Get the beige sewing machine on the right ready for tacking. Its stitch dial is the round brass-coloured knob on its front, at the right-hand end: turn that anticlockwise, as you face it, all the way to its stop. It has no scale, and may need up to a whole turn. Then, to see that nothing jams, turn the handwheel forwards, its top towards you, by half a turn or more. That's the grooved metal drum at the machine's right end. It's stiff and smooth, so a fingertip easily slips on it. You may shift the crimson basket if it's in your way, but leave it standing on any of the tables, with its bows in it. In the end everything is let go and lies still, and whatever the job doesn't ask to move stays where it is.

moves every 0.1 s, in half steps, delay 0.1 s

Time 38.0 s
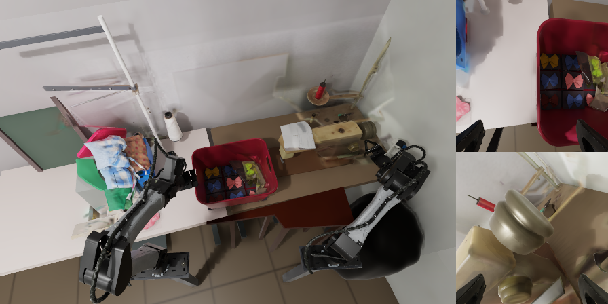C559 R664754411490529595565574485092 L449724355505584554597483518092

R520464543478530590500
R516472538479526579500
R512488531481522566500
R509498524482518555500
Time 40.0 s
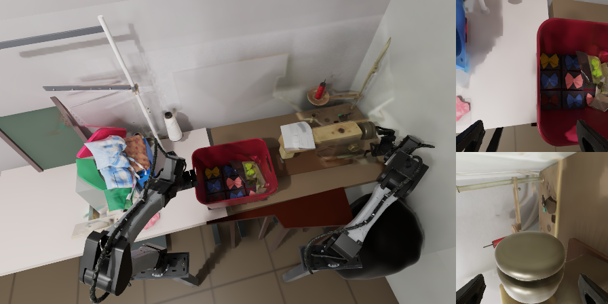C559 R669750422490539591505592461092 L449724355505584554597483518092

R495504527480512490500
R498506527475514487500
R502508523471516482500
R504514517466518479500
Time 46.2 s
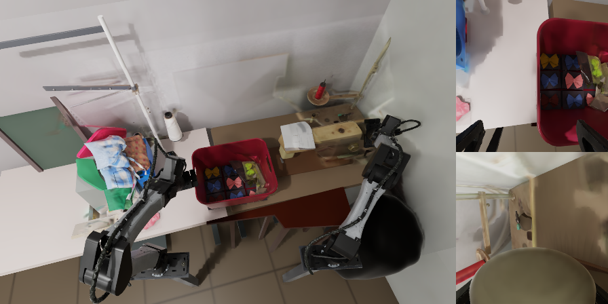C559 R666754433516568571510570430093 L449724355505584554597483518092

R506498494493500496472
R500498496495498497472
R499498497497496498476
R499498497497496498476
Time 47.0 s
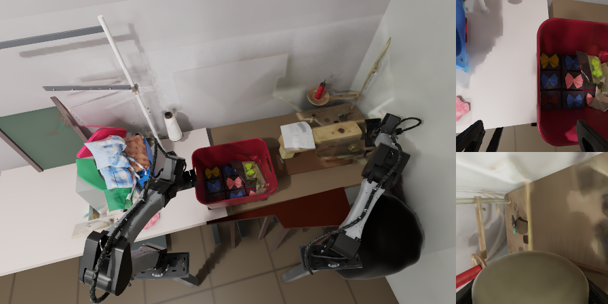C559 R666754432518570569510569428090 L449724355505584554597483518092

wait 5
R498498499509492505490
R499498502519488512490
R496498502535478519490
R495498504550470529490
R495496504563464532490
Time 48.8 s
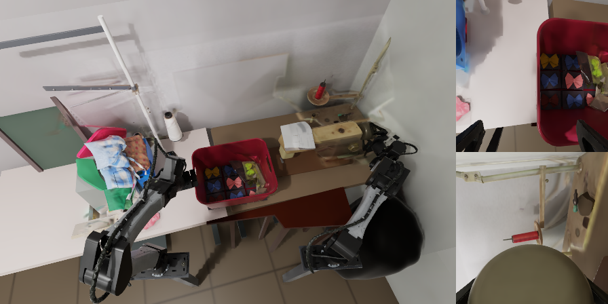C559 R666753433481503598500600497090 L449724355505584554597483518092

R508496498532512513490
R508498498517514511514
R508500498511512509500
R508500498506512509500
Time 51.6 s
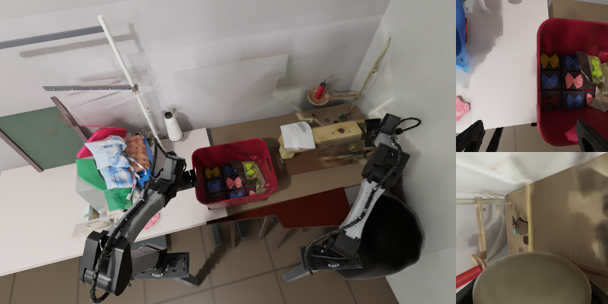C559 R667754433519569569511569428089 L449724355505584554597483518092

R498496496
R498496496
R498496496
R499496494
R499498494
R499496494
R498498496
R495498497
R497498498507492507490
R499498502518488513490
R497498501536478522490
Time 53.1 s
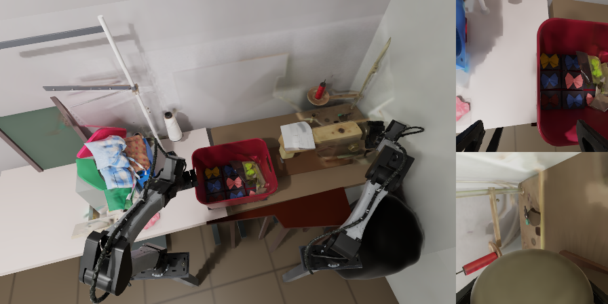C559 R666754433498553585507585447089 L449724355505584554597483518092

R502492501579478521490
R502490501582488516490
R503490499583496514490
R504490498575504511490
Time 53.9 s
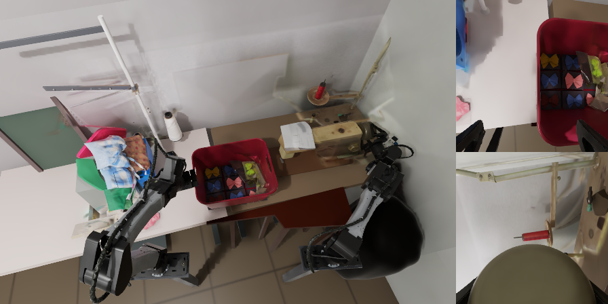C559 R665753434480490598495599509089 L449724355505584554597483518092

R514500497512516503505
R514500497510514504500
R505502496508510503500
R499502494506506501500
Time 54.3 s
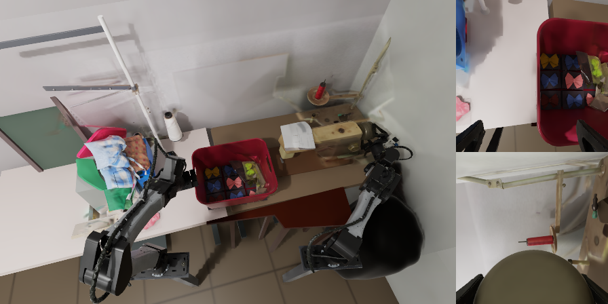C559 R668752434486487598495599512092 L449724355505584554597483518092

R497502493506502501500
R496504483494500501500
R498506473482498498500
R501498472461498495500
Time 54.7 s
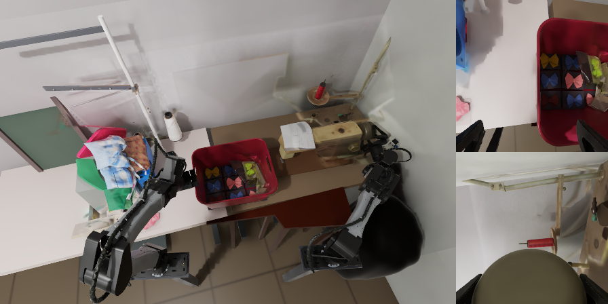C559 R667753432490487599495599513093 L449724355505584554597483518092

R499494478441494489500
R501492487430494485500
R501490491425492484500
R499490494424502481500
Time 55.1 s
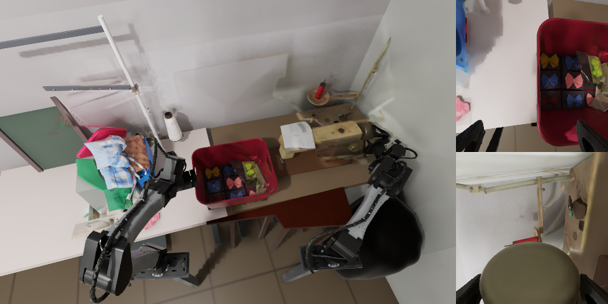C559 R667753430489512599499599488093 L449724355505584554597483518092

R495496490424510481500
R491498492425520477500
R488494497428524472500
R489494498435524472500
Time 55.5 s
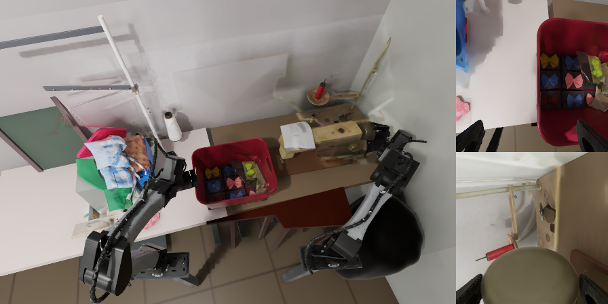C559 R668753431499545589506589455093 L449724355505584554597483518092

R495496497440522472500
R505494491455518477500
R511492490468514483500
R510496487480508490500
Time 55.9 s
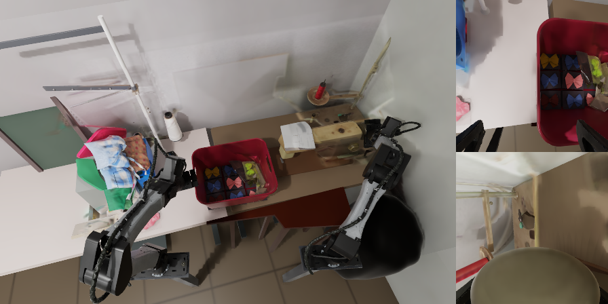C559 R665754433513566574511574433093 L449724355505584554597483518092

R508494491487504494500
R504498490489500498472
R498500492493498500472
R496496495494496501478
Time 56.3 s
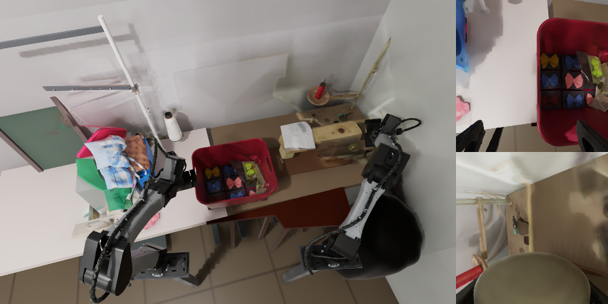C559 R667754433519569570511569429088 L449724355505584554597483518092

R496496495494496501478
R496496495496496500478
R496496495
R496498495
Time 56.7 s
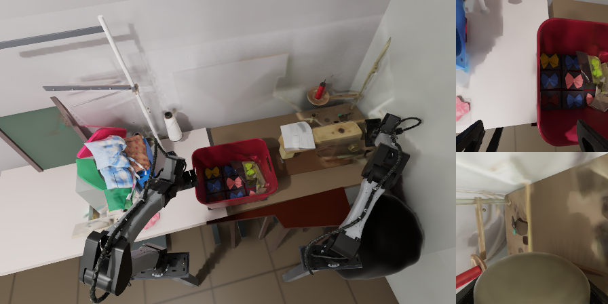C559 R667754433519570569511569428088 L449724355505584554597483518092

R496498495
R498498496
R498498496
R496498495
R496498495
R496498495
R498498499507492507490
R497498501518488513490
R493498503536478522490
R493496503551470532490
R492496505562466533490
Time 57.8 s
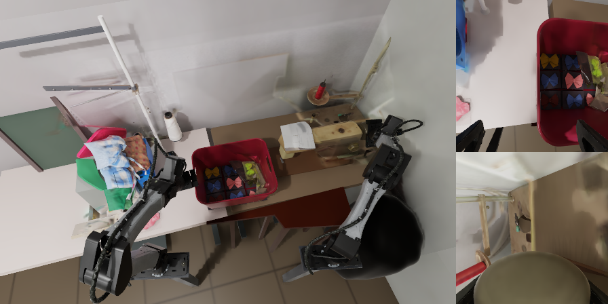C559 R667754433510563577511576436088 L449724355505584554597483518092

R494496506566462534490
R493494507574468529490
R493494507579478525490
R493494507582488520490
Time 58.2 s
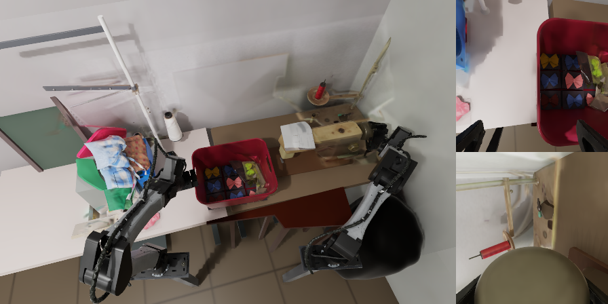C559 R667754433489537592506593463088 L449724355505584554597483518092

R496492507583496518490
R499492506574504517490
R499492506565508517490
R500494504547512515490
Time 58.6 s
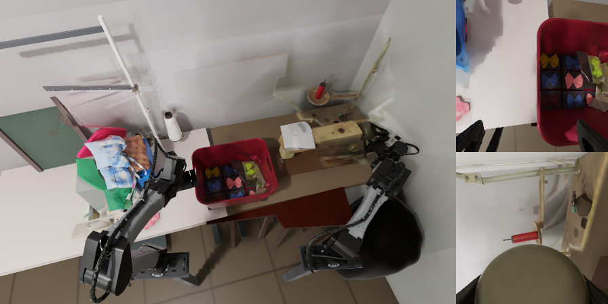C559 R667753433481504598501600497088 L449724355505584554597483518092

R501494506534512514490
R501496506519514512490
R500496507513514510490
R500498507508512510490
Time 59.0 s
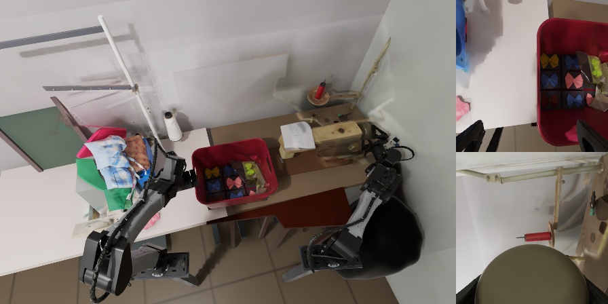C559 R667753433481489598498599511088 L449724355505584554597483518092

R500498507508512510490
R500498507508512510490
R503498507506510509490
R503498507505508508490
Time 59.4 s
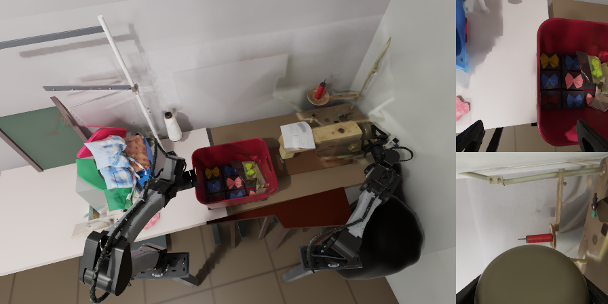C559 R667753433484486598498599513088 L449724355505584554597483518092

R503498507501506506490
R503498507500504504490
R503498507
R503498507
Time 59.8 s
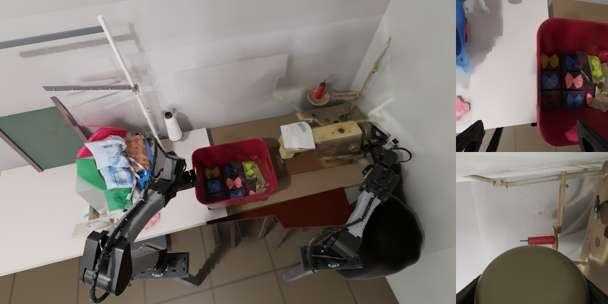C559 R667753433486484598497599516088 L449724355505584554597483518092

R503498507498502503514
R503498507498502503506
R503498507498502503505
hold
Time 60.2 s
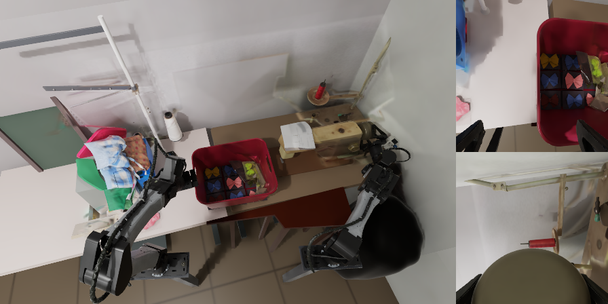C559 R666753434489484598495599516092 L449724355505584554597483518092

R505498491
R505498491
R504500479497494498500
R508502465
R510500431490498496500
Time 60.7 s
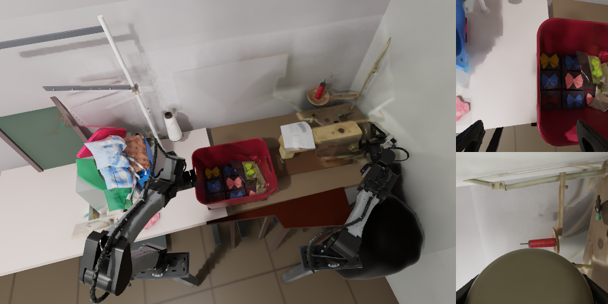C559 R666753433488485598494599515092 L449724355505584554597483518092

R512494404483498497500
R516482383474498493500
R516466383471498487500
R506440407474494481500
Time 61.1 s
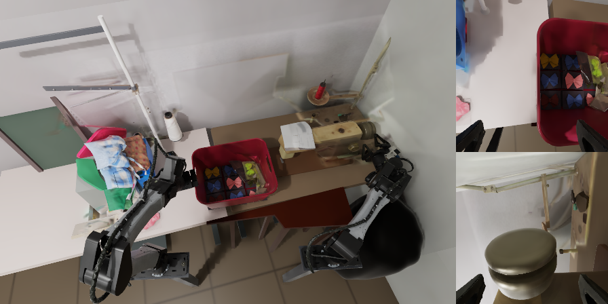C559 R668758415491501600488599498093 L449724355505584554597483518092

R498424431477490476500
R493436454483490478500
R487462464484492483500
R485490479487492490500
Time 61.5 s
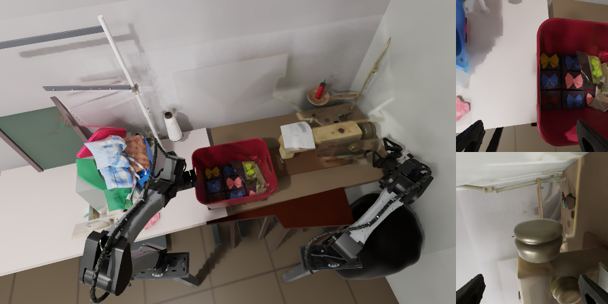C559 R670747407490511599495599488093 L449724355505584554597483518092

R489500484491494495500
R493494489496496495500
R495484492501496494500
R495478492504496493500
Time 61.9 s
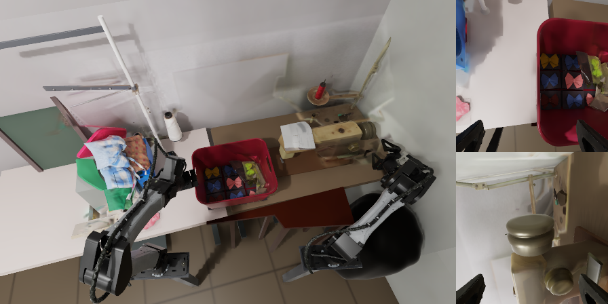C559 R668750405488517598495598482093 L449724355505584554597483518092

R499474494505496491500
R498474496505496491500
R500476500504498493500
R500484500
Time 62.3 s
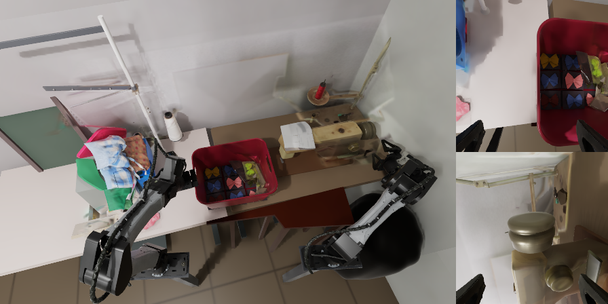C559 R668747405487516598498599483093 L449724355505584554597483518092

R497494501
R498502499
hold
hold
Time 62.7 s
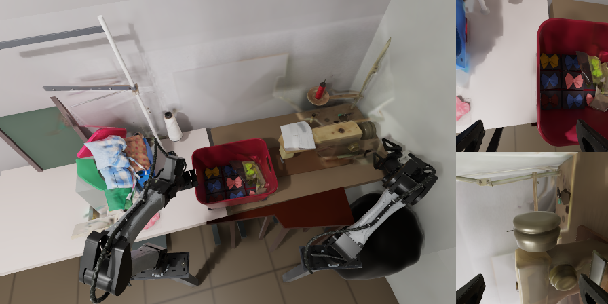C559 R668746405487516598498599484093 L449724355505584554597483518092

hold
hold
hold
hold
hold
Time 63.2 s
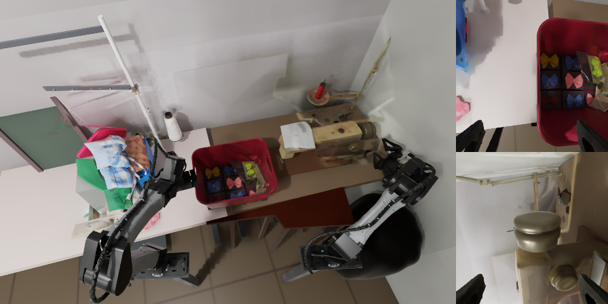C559 R668746405487516598499599484093 L449724355505584554597483518092

hold
hold
hold
hold
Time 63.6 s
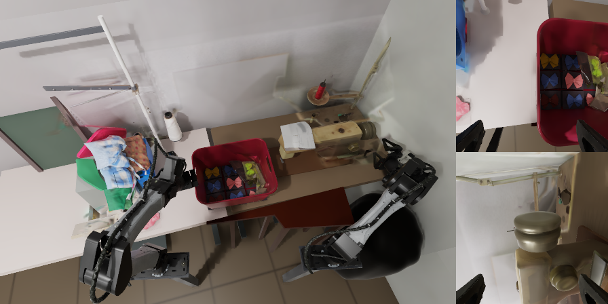C559 R668746405487516598499599484093 L449724355505584554597483518092

hold
hold
hold
hold
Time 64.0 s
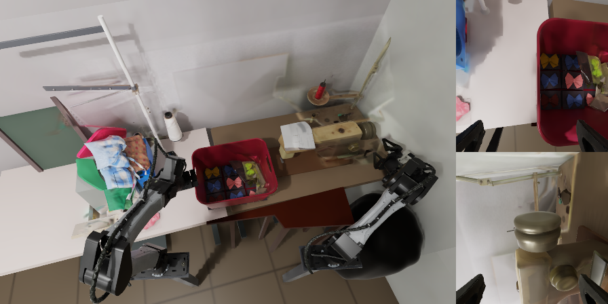C559 R668746405487516598499599484093 L449724355505584554597483518092

done
